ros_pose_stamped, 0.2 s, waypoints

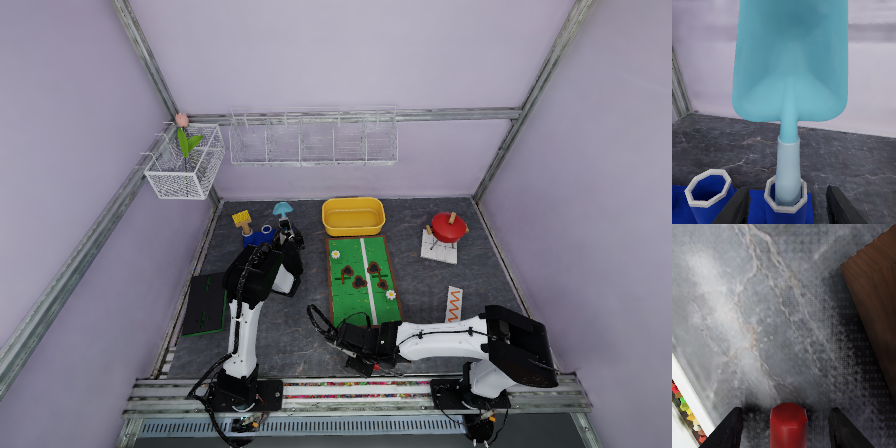R 95 2 13, 12 27 -96, 91 -40 0, 50. L 513 238 94, 97 26 -2, 26 -97 -1, 47. Camera -118 54 877, 64 0 -77, -1 -100 -1
right_pose: {position: {x: 0.0945, y: 0.0021, z: 0.0133}, orientation: {x: -0.828, y: -0.540, z: -0.125, w: 0.079}}
right_gripper: {position: 0.0497}
left_pose: {position: {x: 0.5135, y: 0.2378, z: 0.0943}, orientation: {x: -0.709, y: -0.088, z: -0.693, w: 0.096}}
left_gripper: {position: 0.0472}

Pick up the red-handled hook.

right_pose: {position: {x: 0.0938, y: -0.0007, z: 0.0133}, orientation: {x: -0.828, y: -0.542, z: -0.121, w: 0.077}}
right_gripper: {position: 0.0503}
left_pose: {position: {x: 0.5135, y: 0.2378, z: 0.0941}, orientation: {x: -0.709, y: -0.088, z: -0.693, w: 0.096}}
left_gripper: {position: 0.0486}
